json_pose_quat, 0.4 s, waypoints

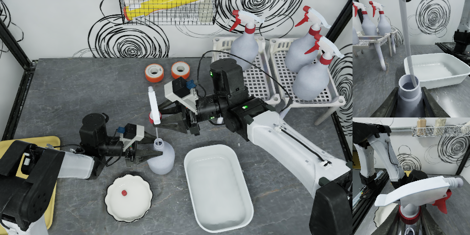R 330 37 280, -12 97 -20, 99 11 -4, 31. L 324 43 125, 2 -100 -8, -100 -2 -1, 36. Camera 6 1 845, 50 -1 -87, -2 -100 0
{"right": {"position": [0.330, 0.037, 0.280], "rotation": [0.482, -0.523, -0.570, -0.412], "gripper": 0.031}, "left": {"position": [0.324, 0.043, 0.125], "rotation": [0.475, 0.522, -0.517, 0.485], "gripper": 0.036}}

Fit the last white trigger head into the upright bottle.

{"right": {"position": [0.326, 0.035, 0.235], "rotation": [0.470, -0.518, -0.576, -0.424], "gripper": 0.025}, "left": {"position": [0.324, 0.043, 0.123], "rotation": [0.474, 0.533, -0.511, 0.481], "gripper": 0.030}}
